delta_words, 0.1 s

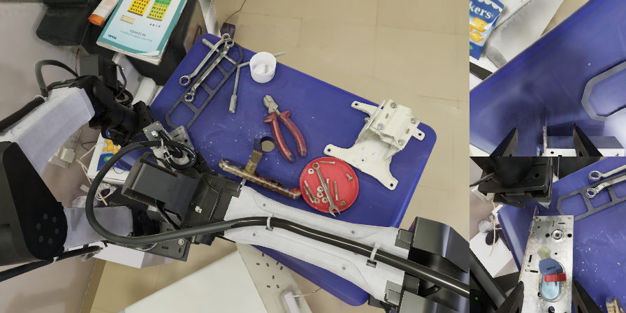R -173 543 155, -39 74 55, 85 6 52, 46. L -286 630 268, 11 98 13, 89 -16 42, 54. Camera 664, -10 95 30, 99 10 0

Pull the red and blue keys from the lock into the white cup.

R down 9 away 7 tipnear 1 close 1 L right 5 down 11 near 8 tipnear 2 ccw 1 tipright 1 open 1
